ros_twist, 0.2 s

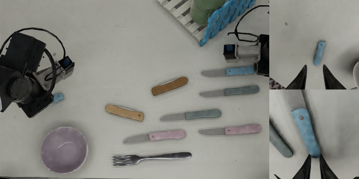R 344 -321 16, 3 -2 -100, 99 -12 3, 19. L 250 238 70, 23 1 -97, -76 -62 -19, 36. Camera -2 -3 853, 32 1 -95, 1 -100 -1

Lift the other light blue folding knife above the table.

right_twist: {linear: {x: 0.000, y: 0.000, z: 0.000}, angular: {x: 0.00, y: 0.00, z: 0.00}}
right_gripper: {position: 0.000}
left_twist: {linear: {x: -0.003, y: 0.040, z: -0.020}, angular: {x: 0.04, y: 0.25, z: -0.24}}
left_gripper: {position: 0.036}
